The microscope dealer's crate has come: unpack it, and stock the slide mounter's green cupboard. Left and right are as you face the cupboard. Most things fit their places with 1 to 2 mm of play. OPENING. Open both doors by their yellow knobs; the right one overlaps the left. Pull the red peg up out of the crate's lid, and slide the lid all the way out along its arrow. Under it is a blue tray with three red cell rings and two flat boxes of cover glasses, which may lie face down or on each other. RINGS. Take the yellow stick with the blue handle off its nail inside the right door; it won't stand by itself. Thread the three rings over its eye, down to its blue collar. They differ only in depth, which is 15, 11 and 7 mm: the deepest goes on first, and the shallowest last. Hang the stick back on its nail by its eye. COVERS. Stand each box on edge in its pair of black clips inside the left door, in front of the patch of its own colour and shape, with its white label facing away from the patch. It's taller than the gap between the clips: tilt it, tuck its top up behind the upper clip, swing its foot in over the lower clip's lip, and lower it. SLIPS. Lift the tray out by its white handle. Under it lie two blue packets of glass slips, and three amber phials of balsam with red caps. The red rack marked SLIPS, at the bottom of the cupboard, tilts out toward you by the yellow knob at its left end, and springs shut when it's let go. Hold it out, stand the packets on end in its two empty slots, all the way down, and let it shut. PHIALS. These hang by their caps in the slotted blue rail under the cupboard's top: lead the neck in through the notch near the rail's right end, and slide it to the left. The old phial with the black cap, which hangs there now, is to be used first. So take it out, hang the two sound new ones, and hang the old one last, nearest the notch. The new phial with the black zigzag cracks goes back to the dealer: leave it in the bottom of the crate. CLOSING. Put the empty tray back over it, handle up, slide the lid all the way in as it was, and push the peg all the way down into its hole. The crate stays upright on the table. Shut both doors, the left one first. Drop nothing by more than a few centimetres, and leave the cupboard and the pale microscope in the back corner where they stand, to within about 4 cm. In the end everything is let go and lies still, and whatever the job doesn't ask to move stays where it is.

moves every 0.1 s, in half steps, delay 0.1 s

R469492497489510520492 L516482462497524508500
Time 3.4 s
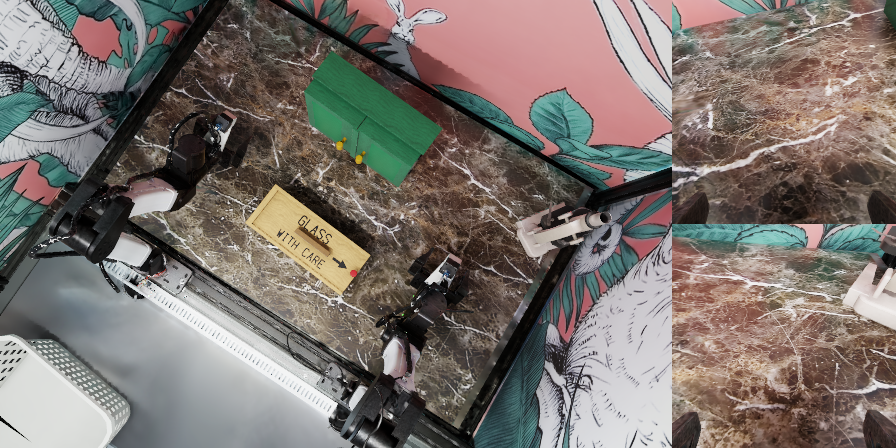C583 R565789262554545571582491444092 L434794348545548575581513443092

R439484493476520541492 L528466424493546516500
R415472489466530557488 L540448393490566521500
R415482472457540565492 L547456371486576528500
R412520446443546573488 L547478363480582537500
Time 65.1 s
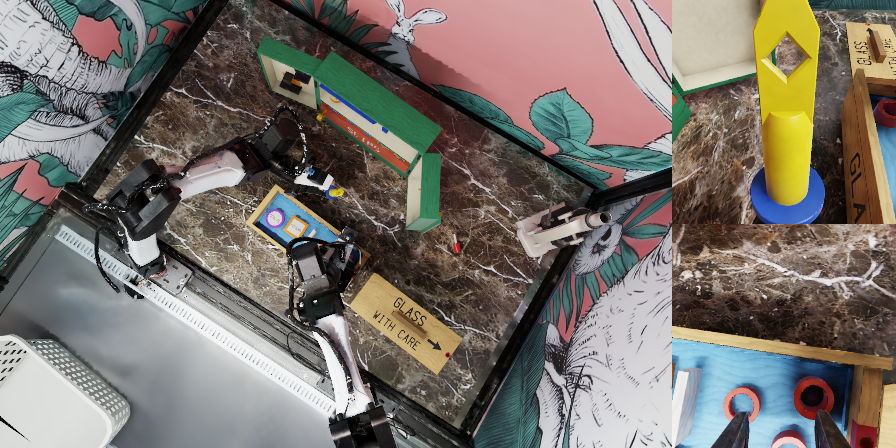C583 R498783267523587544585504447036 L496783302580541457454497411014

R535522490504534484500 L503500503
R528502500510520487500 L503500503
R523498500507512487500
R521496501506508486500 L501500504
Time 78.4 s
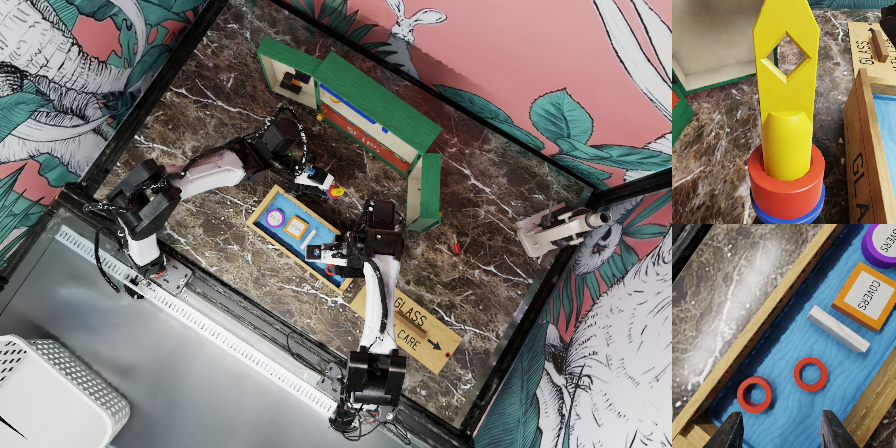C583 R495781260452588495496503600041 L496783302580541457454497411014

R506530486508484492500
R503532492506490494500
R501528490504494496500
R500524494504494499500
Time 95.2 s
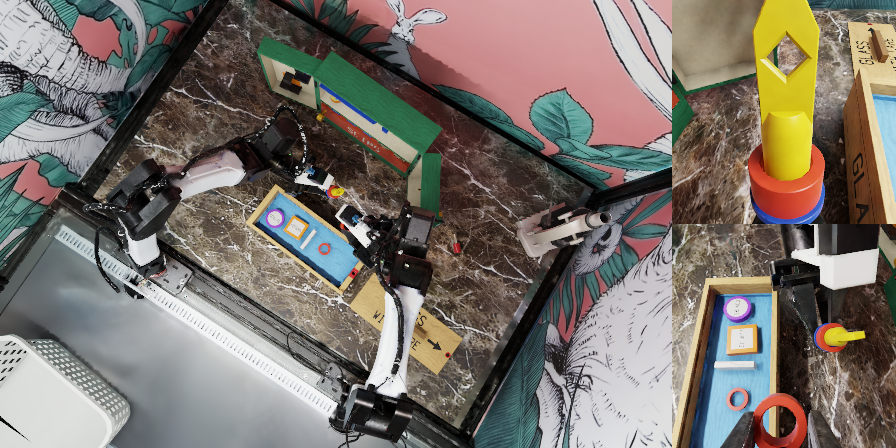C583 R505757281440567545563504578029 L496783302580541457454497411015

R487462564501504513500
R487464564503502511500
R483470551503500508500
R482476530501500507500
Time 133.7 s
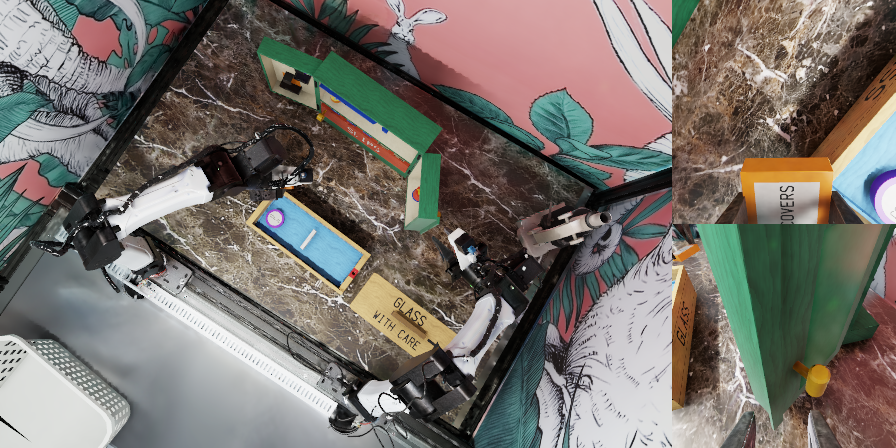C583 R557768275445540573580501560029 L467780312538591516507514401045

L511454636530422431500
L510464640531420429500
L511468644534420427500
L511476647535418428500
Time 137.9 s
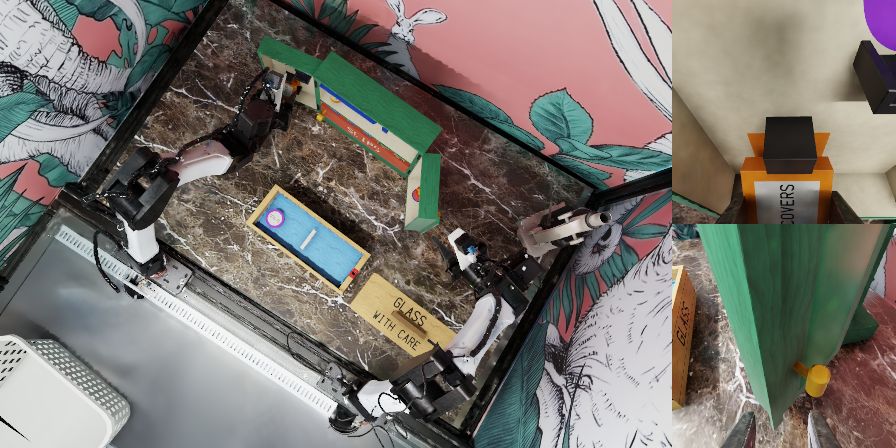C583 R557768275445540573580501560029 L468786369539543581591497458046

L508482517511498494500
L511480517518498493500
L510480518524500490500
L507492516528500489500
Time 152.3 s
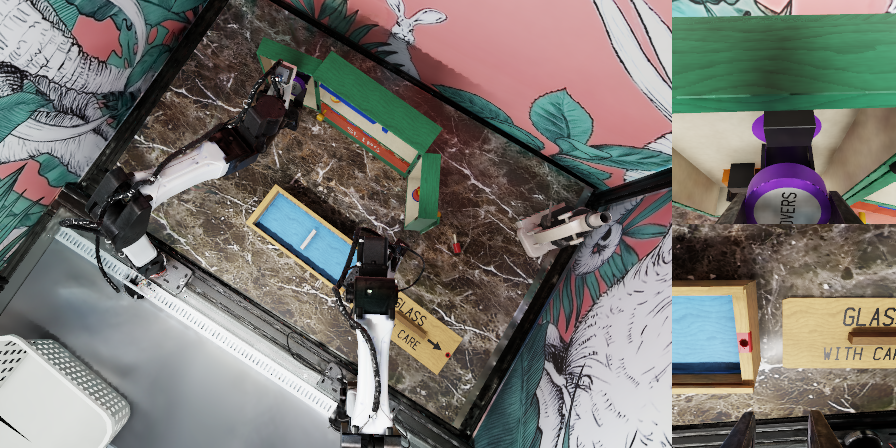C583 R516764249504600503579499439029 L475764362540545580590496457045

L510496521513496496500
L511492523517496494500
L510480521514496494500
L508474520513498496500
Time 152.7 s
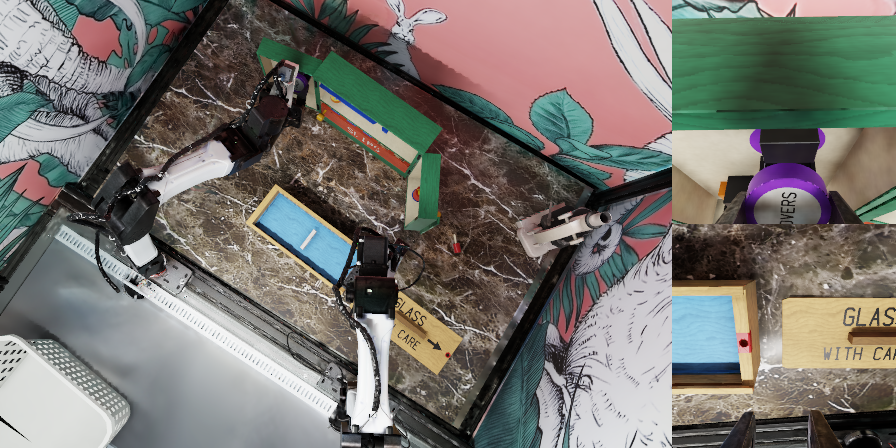C583 R516764249504600503579499439029 L477765365538540583591497459045

L507470516513498496500
L506466514514500494500
L503478508510500496500
L501488507507500499500
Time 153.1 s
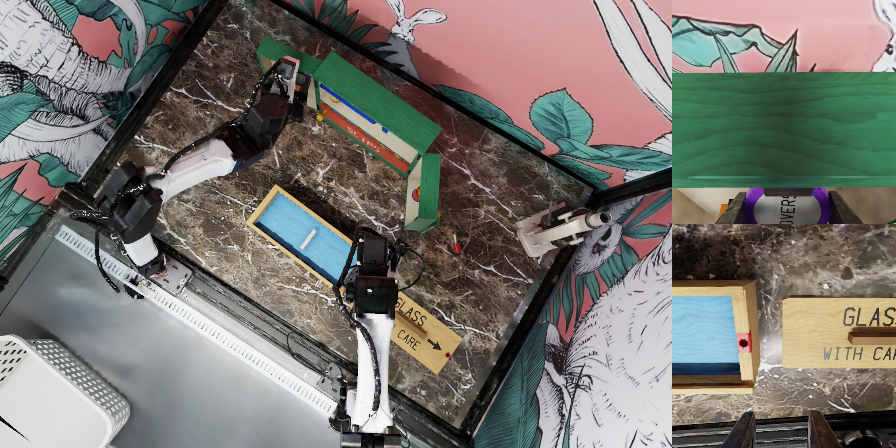C583 R516764249504600503579499438029 L478761367539534586592497460045

L501492504511502497500
L503494506517502494500
L501498504523504492500
L501500504524504490500
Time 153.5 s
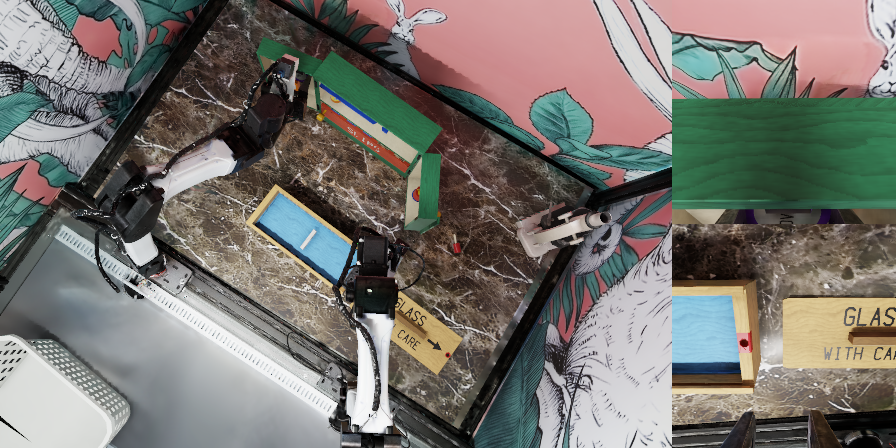C583 R516764249504600503579499439029 L478759368540528587591497459045

L501500504527504490500
L503498503528504489500
L501496504528504489500
L503496503528504489500
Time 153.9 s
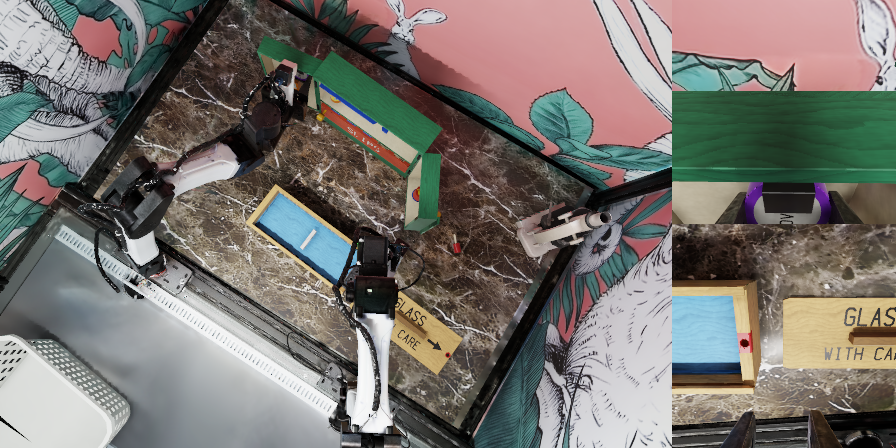C583 R516764249504600503579499439029 L479760369542514590591497458045

L503494503528506489500
L503494503530506487500
L500494503530504487500
L500494503530506487500
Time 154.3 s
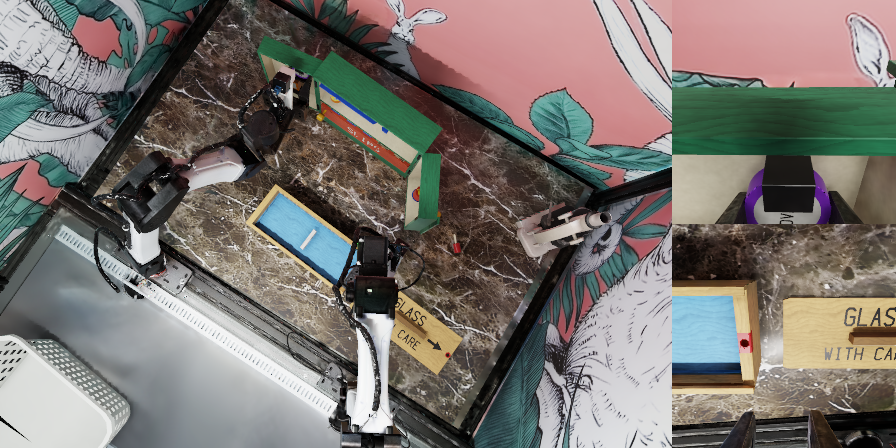C583 R516764249504600503579499439029 L479760369542501591591497458045

L500500500527506490500
L500502500521506493500
L499508499514506497500
L499514499508506500500
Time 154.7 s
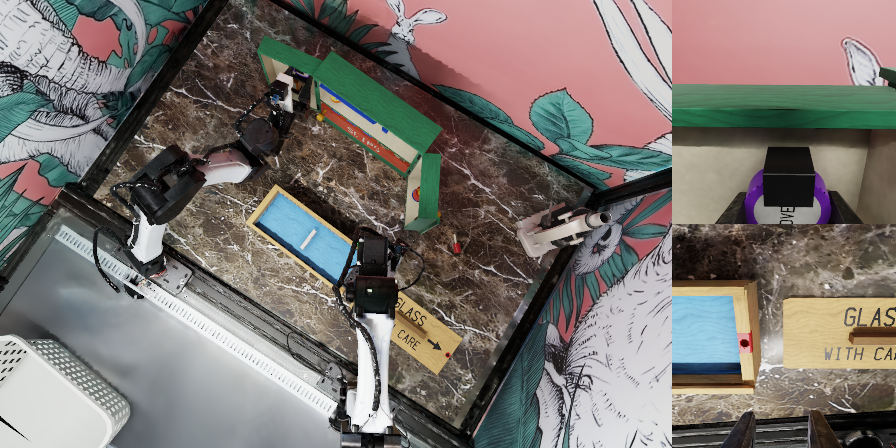C583 R516764249504600503579499439029 L479760369542488590590496458045

L500516500504506501500
L500516500503506503500
L500516500500506506500
L500516500500506506500
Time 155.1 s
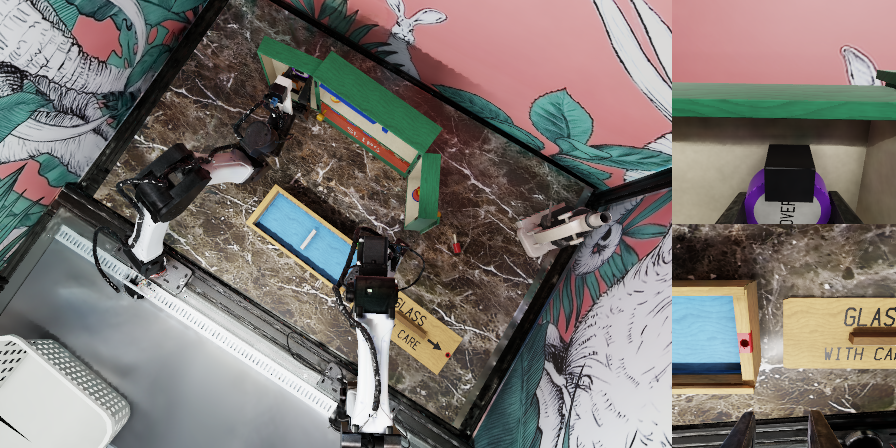C583 R516764249504600503579499439029 L479760369541483590590495457045

L500516500499506507500
L500516500499506507500
L500516500499504507500
L500516500497502506500
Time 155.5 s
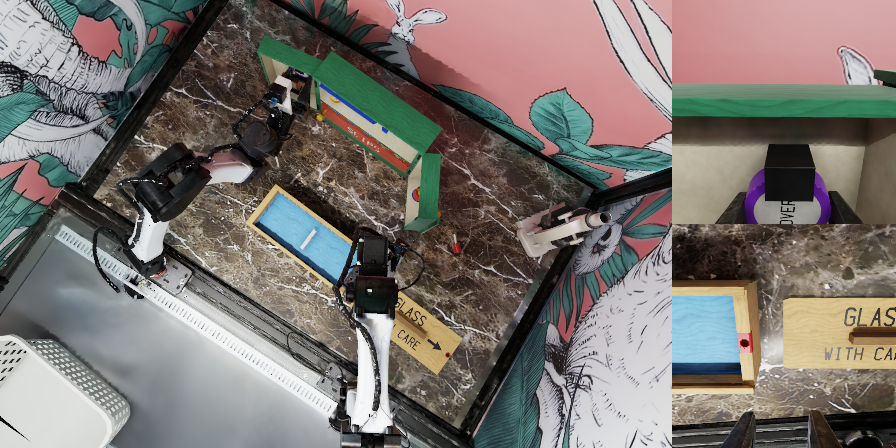C583 R516764249504600503579499439029 L479760369543483589590496456045

L501516501497500506500
L500516500
L501514501
L500514500
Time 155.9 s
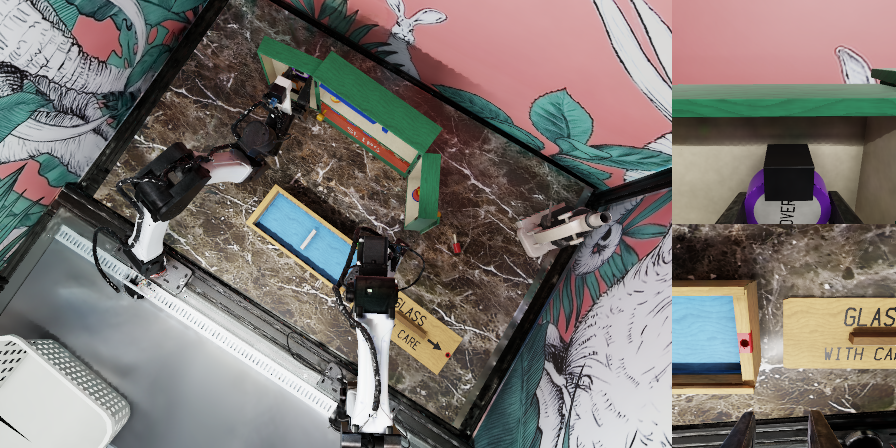C583 R516764249504600503579499439029 L479760369544483588589497455045

L500514500
L500514500
L500508500
hold
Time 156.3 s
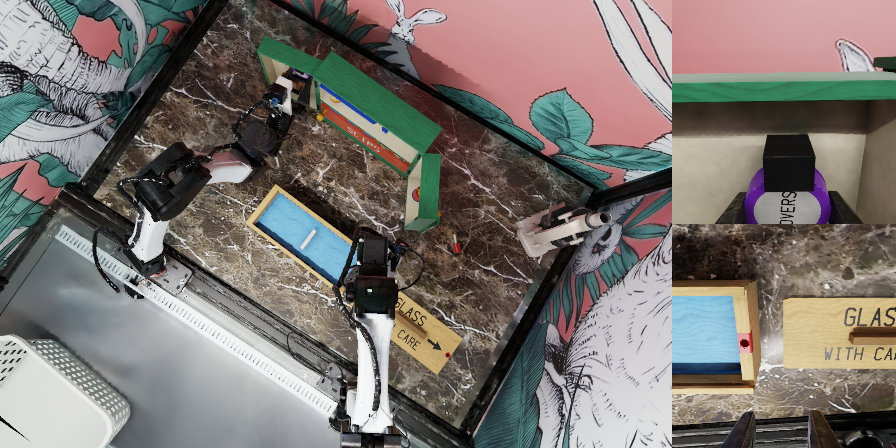C583 R516764249504600503579499439029 L479762369544484588589498455045

hold
L500502500497500500514
L500502500497500500511
L490500476482500507506
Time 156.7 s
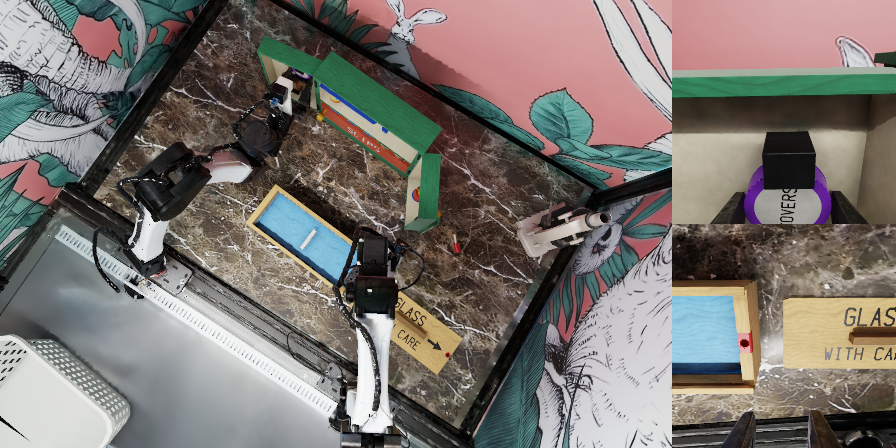C583 R516764249504600503579499439029 L479763370544486589589499455053

L482488450466502511500
L472472432455500514500
L475442426452500511500
L486454446466500506500
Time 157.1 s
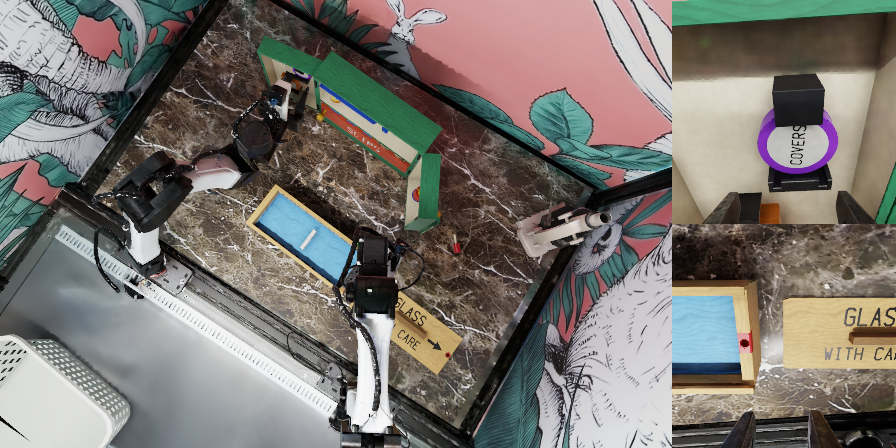C583 R516764249504600503579499439029 L475766364544508589590501456056

L490492467476500504500
L497516486486498503500
L500506492493498499500
L503488494499498493500
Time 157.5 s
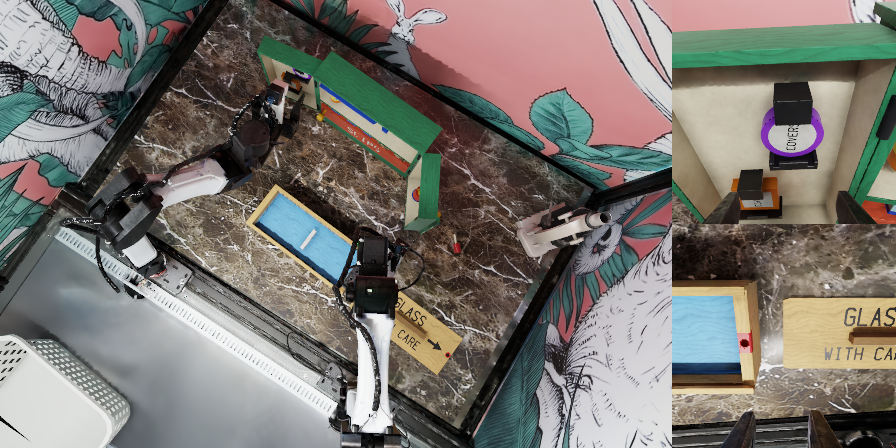C583 R516764249504600503579499439029 L473764359543521588590500456056

L506480494503500492500
L506476494503500492500
L506476497504500493500
L503476500504500493500
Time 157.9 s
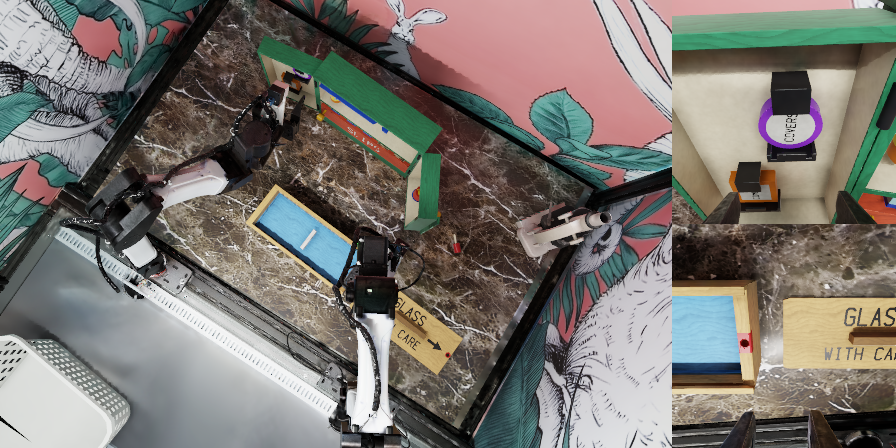C583 R516764249504600503579499439029 L473765359543523587590499456056

L501476501504500493500
L501478501506500494500
L501478501504500496500
L500480500
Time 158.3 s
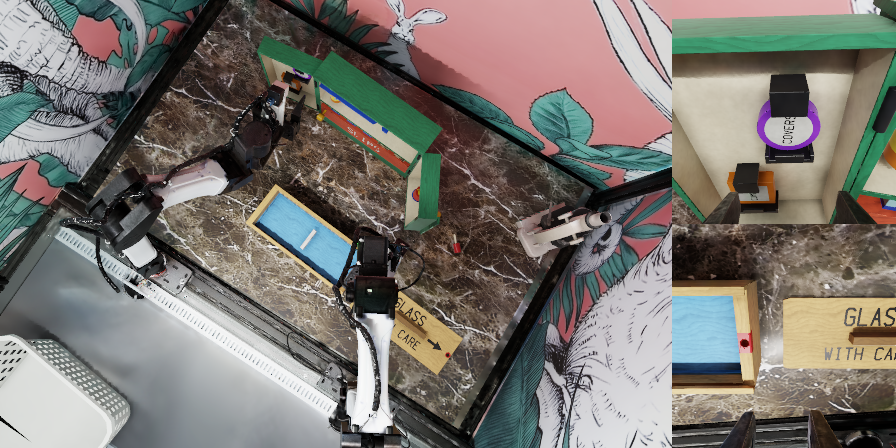C583 R516764249504600503579499439029 L473764358543522588590498456056

L500486500
L500492500
hold
hold
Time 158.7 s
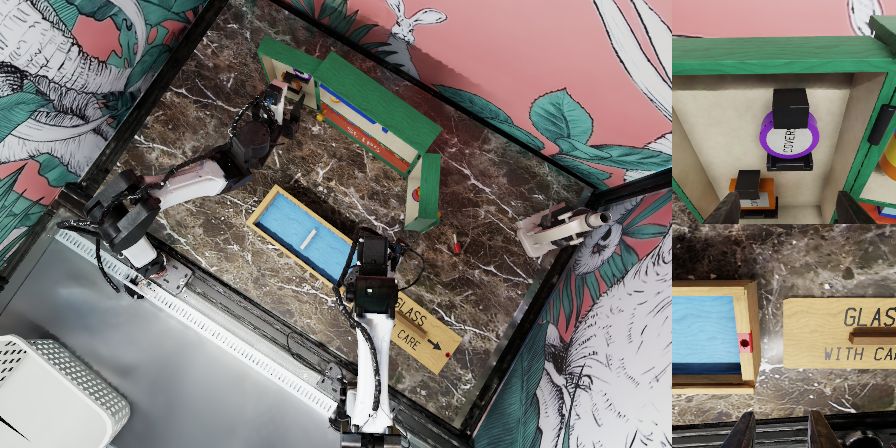C583 R516764249504600503579499439029 L473762358543520588590497456056

hold
R525502483 L503508472490502507500
R550502468 L507514442479504513500
R562502458500502500500 L507520425472506517500
R537500463 L504532417466504523494
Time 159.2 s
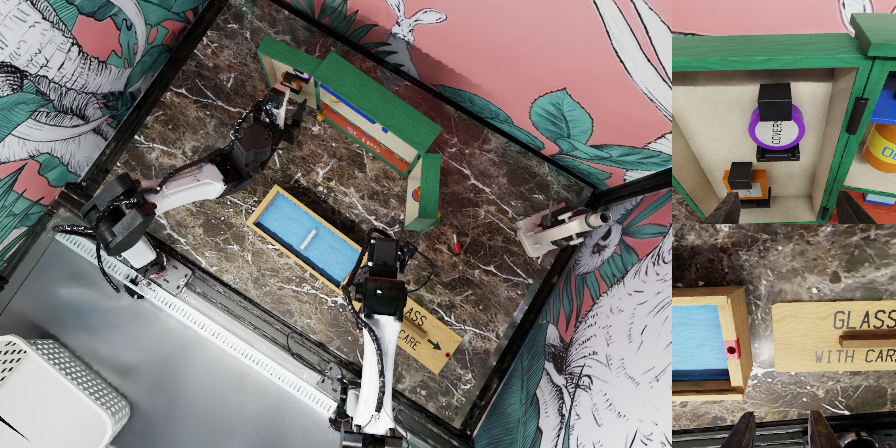C583 R522765248504600502577499436029 L475761353545524586589497454056

R510500479500492500500 L497548418462502527494
R496502487499490501500 L494556421460502528500
R494504489499494501500 L490558417459502530500
R494504489 L487554414460500531500
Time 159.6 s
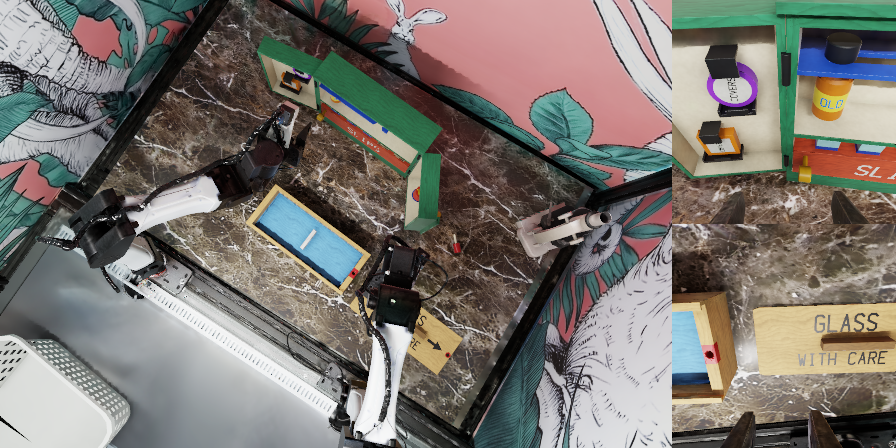C583 R526764245504600504577499436029 L478763339547542578586497450050

R493504490 L486550415462500530500
R494502492 L485550414462500530494
R496500496 L479550414462500532494
R497500497 L479548417462500532500
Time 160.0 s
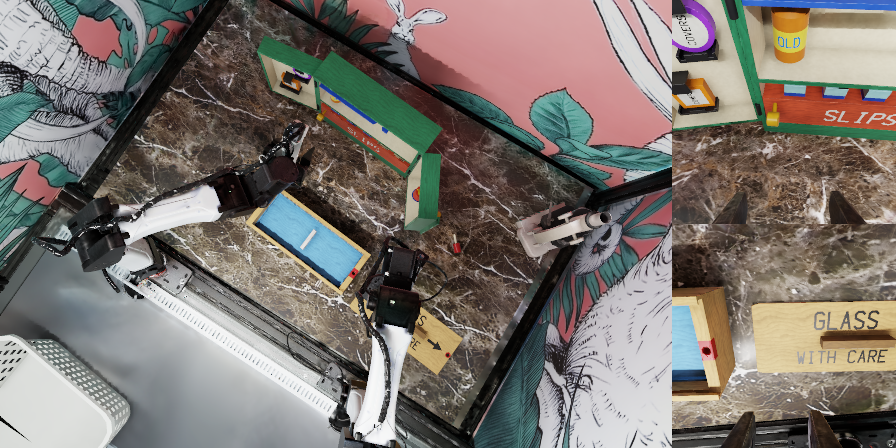C583 R525765244504600503577499437029 L480766327544556570585498448046

L479550411462502532500
L480556407459502532500
L480564409459502535500
L480568407459502538494
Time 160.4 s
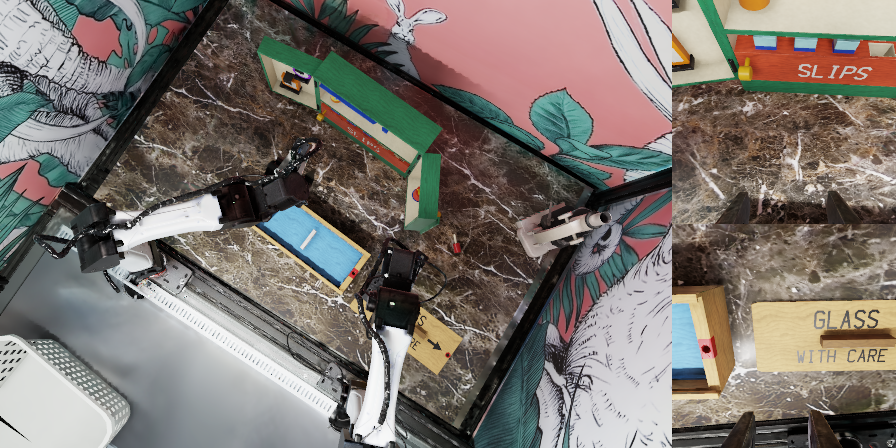C583 R525765244504600503578499437029 L481766314541569559584496446045

L477568404458502540494
L475564407459502538500
L475562407459502538500
L473560405459502538500
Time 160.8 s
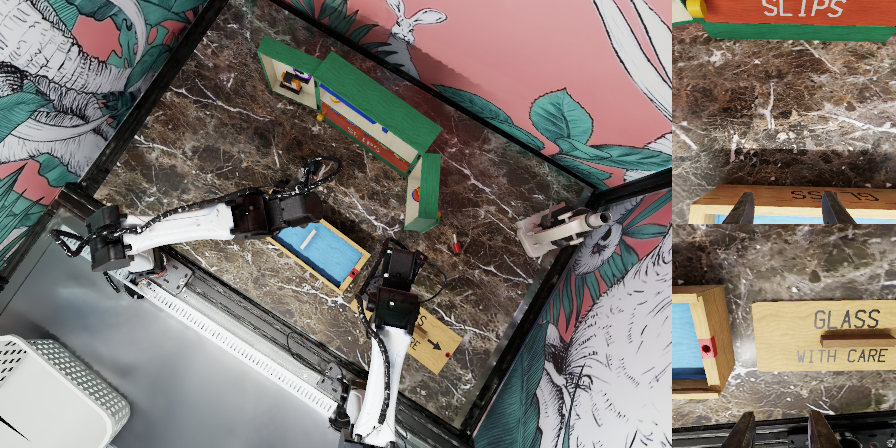C583 R525765244504600503578499437029 L483771299534584543582495443040

L473558408462504538500
L472556407460504540494
L470554411463502540494
L470550419466502537500
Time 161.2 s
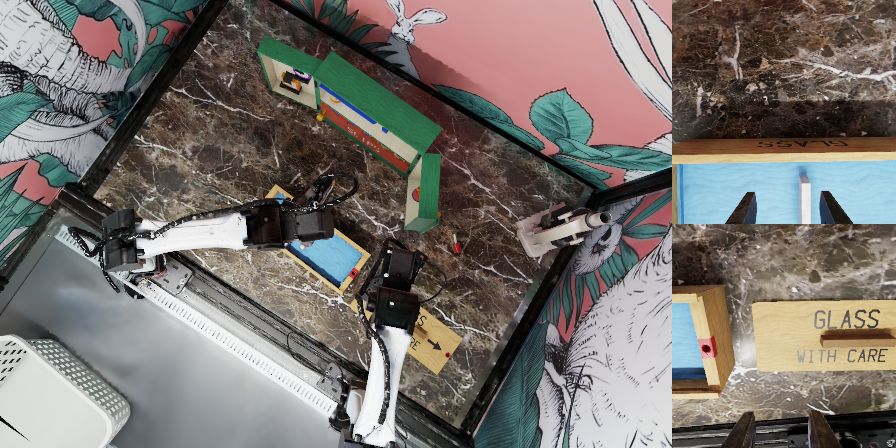C583 R525765244504600503578499437029 L485775286527592527580494441034

L466548432472502534500
L465552453479500530500
L468554473486498525500
L470556482490498521500
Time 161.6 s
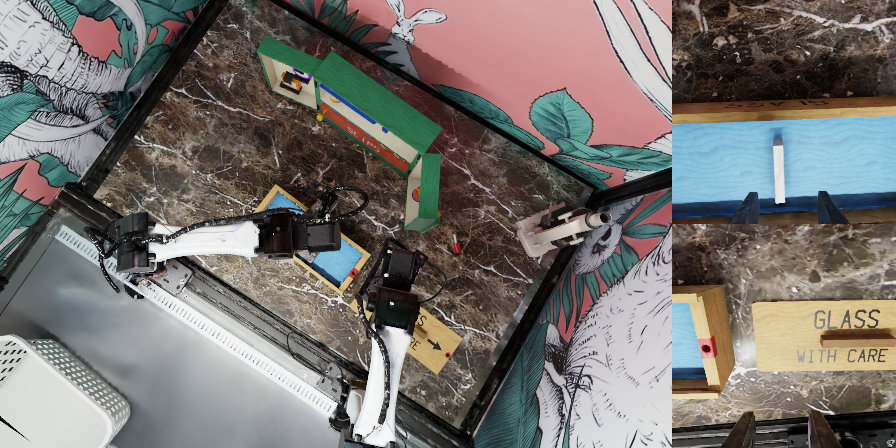C583 R525765244504600503578499437029 L485778278521596518579493440034

L472556486491498520500
L472556489493498521500
L475552489494498520500
L476552490496500518500
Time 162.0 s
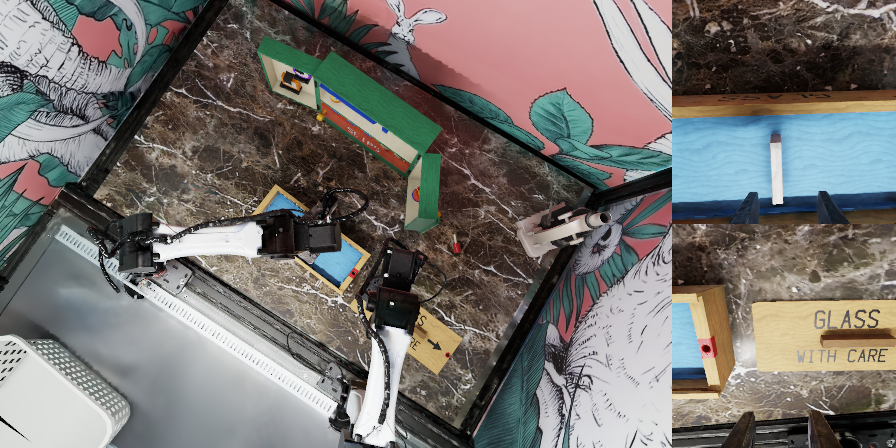C583 R525765244504600503578499437029 L484780277520597515580493440034

L475554491496500518500
L473554493496500518500
L473548493496500518500
L473544493496500518500
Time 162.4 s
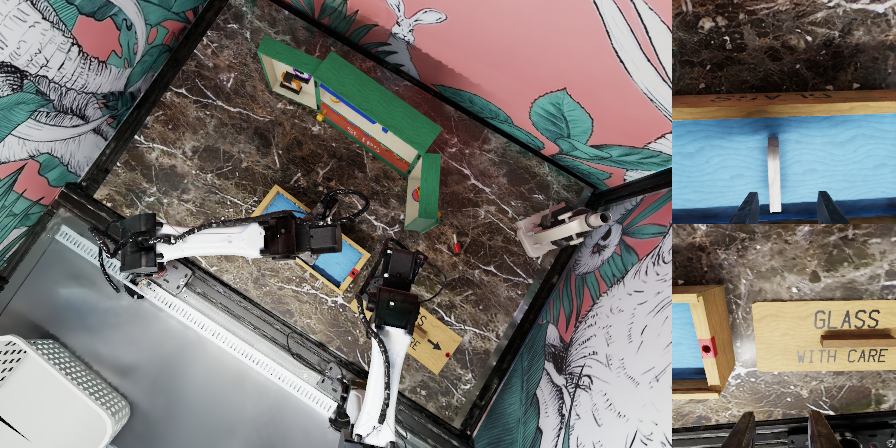C583 R525765244504600503578499437029 L484783277520597515580493440034

L473540496496498518500
L472540494496500518500
L470540496496500518500
L470540496497500520500
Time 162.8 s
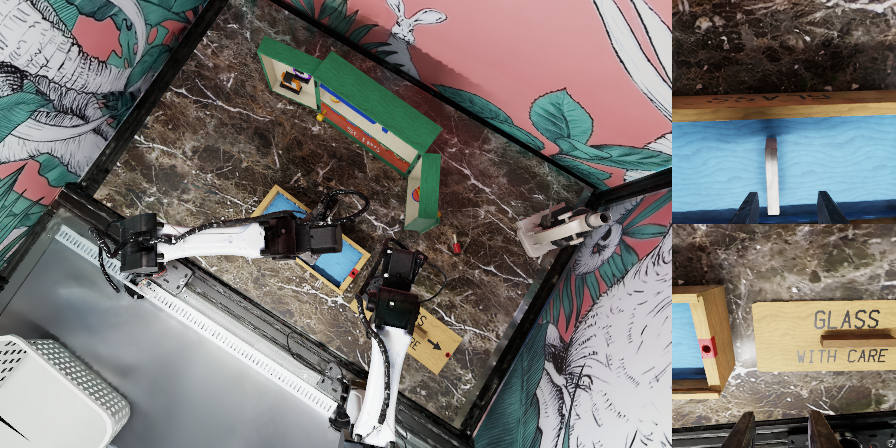C583 R525765244504600503578499437029 L484783277520597515580493440034

L473532496497498517500
L480518497499498513500
L487506499499498507500
L492500500
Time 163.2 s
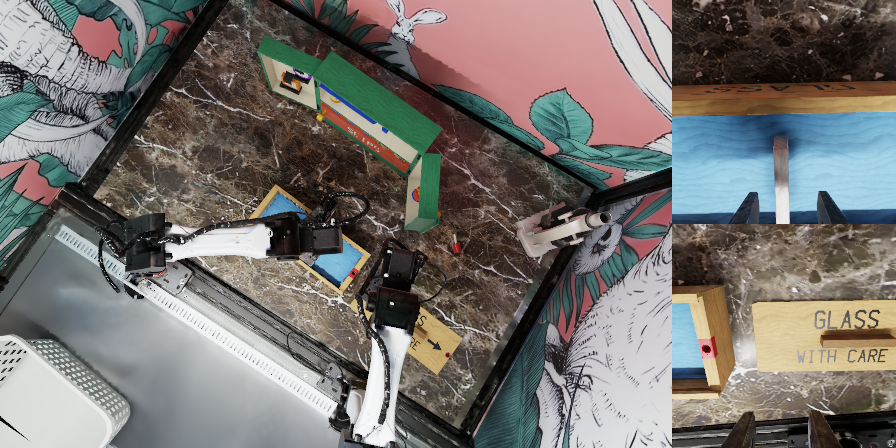C583 R525765244504600503578499437029 L482788276513598514580497440034

hold
hold
hold
hold
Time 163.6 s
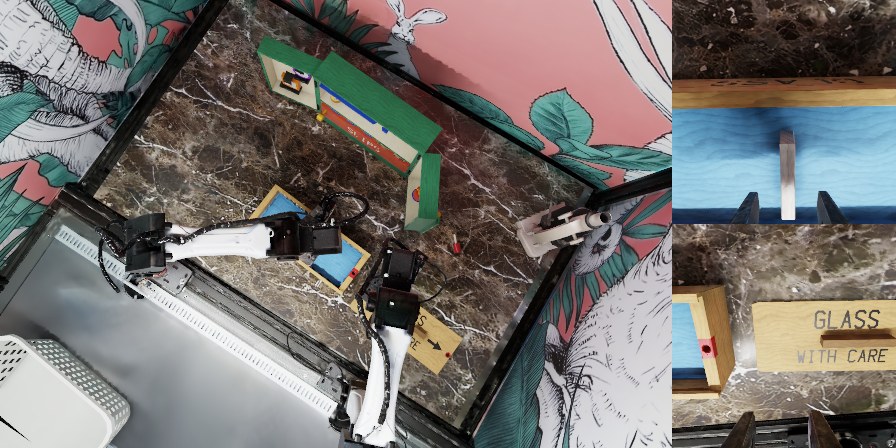C583 R525765244504600503578499437029 L481788276512598513581498441034

hold
L504508501
L506516503
L504522504
L503520503
L504520501
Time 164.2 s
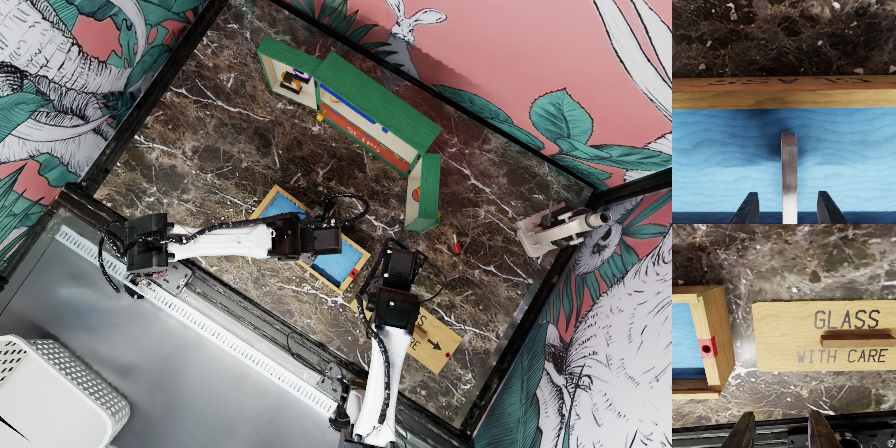C583 R525765244504600503578499437029 L480790276510599513581499441034

L507518501
L506520503
L506522503500500497500
L507518504
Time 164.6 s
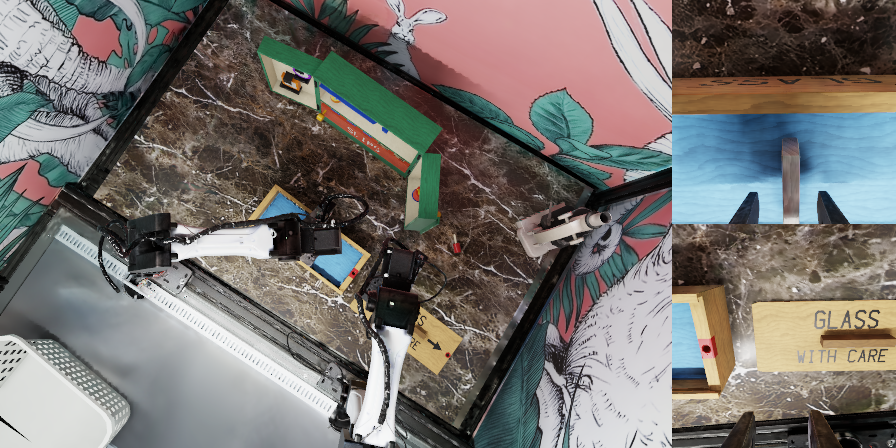C583 R525765244504600503578499437029 L480792276511599513581499441034

L507512504
L507506504
L506504503500500497492
L503504503500500497492
